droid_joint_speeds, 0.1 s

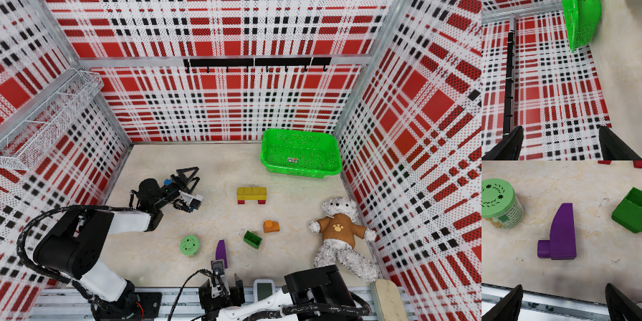R joints 103 103 61 -53 46 96, 58 -1 67, 72 10 -69, 15 -99 1, 82. L joints -14 99 35 62 32 101, 405 112 167, 70 -72 -5, 9 15 -99, 73. Camera -52 -69 805, 64 0 -77, -1 -100 -1

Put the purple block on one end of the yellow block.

[-0.14, 0.04, -0.07, 0.23, 0.00, -0.17, 0.12, 0.00, 0.00, 0.00, 0.00, 0.00, 0.00, 0.21]
